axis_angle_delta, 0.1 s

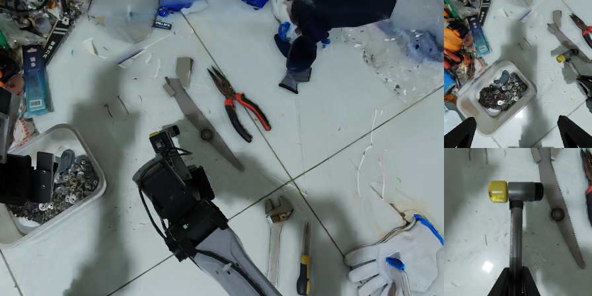R 315 68 92, 49 21 -85, 48 -87 6, 15. L 280 273 299, 46 0 -89, -2 -100 -1, 92. Camera 188 -31 887, 24 3 -97, 12 -99 0

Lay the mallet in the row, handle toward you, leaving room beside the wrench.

right position: -4.5 -2.0 0.5; rotation: 0.12 -0.25 -0.96 23.3; gripper: 0.0
left position: 0.0 0.0 0.0
